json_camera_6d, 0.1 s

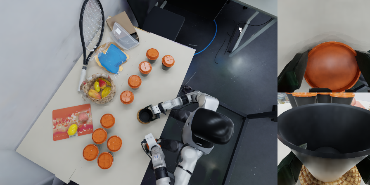R 41 159 908, -90 43 7, -40 -88 27, 68. L 81 322 883, -13 -1 99, 90 -42 11, 71. Camera 955, 0 -27 -96
{"right": {"position": [0.041, 0.159, 0.908], "rotation": [-0.179, -0.212, -0.961, -0.395, -0.879, 0.268], "gripper": 0.068}, "left": {"position": [0.081, 0.322, 0.883], "rotation": [-0.417, -0.907, -0.062, 0.900, -0.422, 0.113], "gripper": 0.071}}

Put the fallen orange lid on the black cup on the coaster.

{"right": {"position": [0.041, 0.159, 0.908], "rotation": [-0.177, -0.213, -0.961, -0.395, -0.879, 0.268], "gripper": 0.059}, "left": {"position": [0.082, 0.323, 0.883], "rotation": [-0.410, -0.910, -0.061, 0.903, -0.415, 0.112], "gripper": 0.070}}
